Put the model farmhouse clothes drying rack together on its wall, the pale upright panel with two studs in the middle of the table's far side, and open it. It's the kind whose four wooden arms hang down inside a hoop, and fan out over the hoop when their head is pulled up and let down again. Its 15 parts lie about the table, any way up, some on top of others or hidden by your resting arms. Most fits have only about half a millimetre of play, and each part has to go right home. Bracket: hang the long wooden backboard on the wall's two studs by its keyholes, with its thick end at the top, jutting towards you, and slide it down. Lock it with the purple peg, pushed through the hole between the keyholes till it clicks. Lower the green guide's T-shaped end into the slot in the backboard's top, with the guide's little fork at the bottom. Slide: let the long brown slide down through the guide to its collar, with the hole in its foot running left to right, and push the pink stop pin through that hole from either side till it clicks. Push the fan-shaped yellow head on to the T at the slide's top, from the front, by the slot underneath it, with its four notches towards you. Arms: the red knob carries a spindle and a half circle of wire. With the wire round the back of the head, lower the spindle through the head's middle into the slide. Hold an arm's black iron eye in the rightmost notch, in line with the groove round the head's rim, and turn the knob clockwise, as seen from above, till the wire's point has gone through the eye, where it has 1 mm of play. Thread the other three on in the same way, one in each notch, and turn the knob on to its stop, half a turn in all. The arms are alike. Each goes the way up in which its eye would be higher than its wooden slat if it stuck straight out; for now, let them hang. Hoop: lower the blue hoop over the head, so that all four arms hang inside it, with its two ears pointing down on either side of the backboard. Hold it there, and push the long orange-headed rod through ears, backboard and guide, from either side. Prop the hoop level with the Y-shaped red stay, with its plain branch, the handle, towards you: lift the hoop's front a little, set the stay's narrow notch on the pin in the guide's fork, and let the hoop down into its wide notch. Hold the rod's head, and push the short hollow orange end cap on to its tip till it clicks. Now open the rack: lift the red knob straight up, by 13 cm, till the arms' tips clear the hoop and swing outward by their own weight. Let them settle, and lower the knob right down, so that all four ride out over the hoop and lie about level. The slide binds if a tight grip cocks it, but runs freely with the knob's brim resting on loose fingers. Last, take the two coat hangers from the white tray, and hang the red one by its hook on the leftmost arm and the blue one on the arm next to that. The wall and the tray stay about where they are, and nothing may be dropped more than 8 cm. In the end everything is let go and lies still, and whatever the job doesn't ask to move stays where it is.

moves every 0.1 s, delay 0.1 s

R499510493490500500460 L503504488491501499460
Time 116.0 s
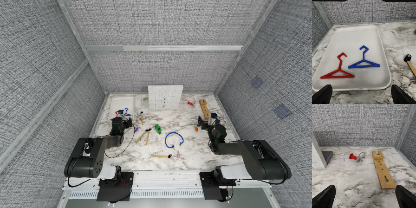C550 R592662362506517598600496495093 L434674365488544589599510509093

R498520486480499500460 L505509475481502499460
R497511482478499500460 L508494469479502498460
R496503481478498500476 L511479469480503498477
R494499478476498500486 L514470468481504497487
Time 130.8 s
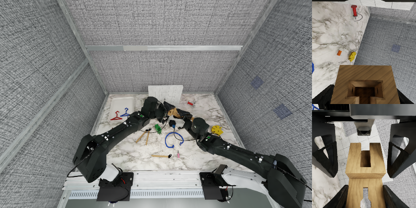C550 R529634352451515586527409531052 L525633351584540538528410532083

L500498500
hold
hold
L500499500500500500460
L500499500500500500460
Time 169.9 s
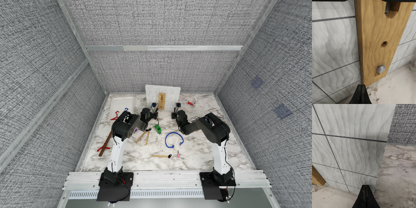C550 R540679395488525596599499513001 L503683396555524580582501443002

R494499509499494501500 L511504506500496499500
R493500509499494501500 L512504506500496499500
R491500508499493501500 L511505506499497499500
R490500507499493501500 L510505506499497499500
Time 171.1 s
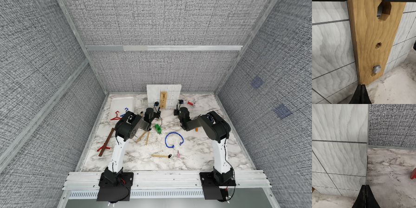C550 R546678402491525597600498510002 L507683398550524583586500449002

R477501496499490501500 L506505501
R477501496499490501500 L504502501
R477502496498490501500 L504501501
R478502496498490501500 L504501501
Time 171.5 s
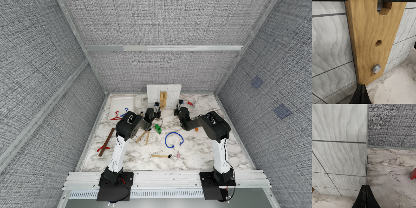C550 R546678403491524597600498510002 L508684398550524583586500449002

R479502495499491501500 L503501501
R480502495499491501500 L503501500
R480502495499491501500 L503500500
R482501495499492501500 L503500500
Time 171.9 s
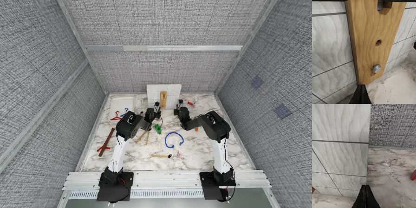C550 R546678403491525596599498510002 L508684398550524583586500449002

R484501496499493501500 L503500500
R484501496499493501500 L503500500
R484501496499493501500 L503500500
R485501496499493501500 L502500500
R485501496499493501500 L503500500
R485501496499493501500 L502500500
R485501496499493501500 L502500500
R485501496499493501500 L502500500
R485501496499493501500 L502500500
R485501496499493501500 L502500500
R486499491499493501500 L500499495
R487497487500493502500 L498497490
R489496481499493502500 L494500480498507502500
R490494474499493501500 L490502470495513504500
R495491471500496501500 L474494465493521506500
R500483473 L460480466493528507500
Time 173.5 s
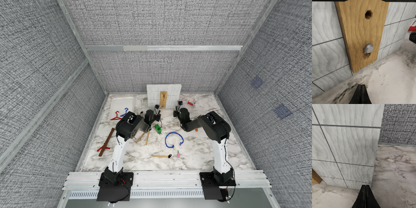C550 R544681399485528595599499516002 L507690392554532578582498443002

R503480475503500502500 L443468475496529506500
R505482476503501502500 L437468477497531505500
R505485479 L446477487499529502500
R504488482 L456484497500527499500
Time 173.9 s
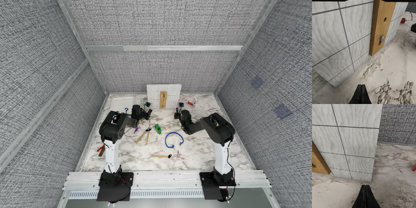C550 R544678393483527595598499518002 L487682390567539564569499428002

R502489487 L472488513503523496500
R502490489 L483497522504519495500
R502490491 L493512520501515495500
R502490491 L498517517499511495500
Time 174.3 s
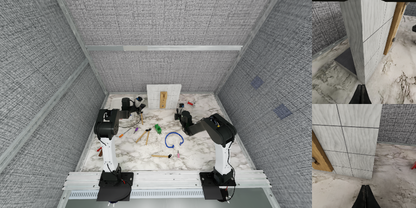C550 R544678392483527595598499518002 L476677400577534554556502417002

R503490491 L503510509499507496500
R503491491 L506502504500505497500
R503491494 L507497498501504498500
R502494497 L507496496501504498500
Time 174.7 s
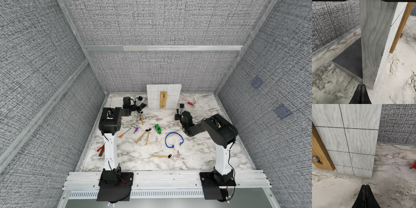C550 R544675390482525595598499518002 L477682406581532549552501415002

R502499499 L506498494500504498500
R502502499 L505499494500503498500
R501502499 L502498495500503499500
L501498496
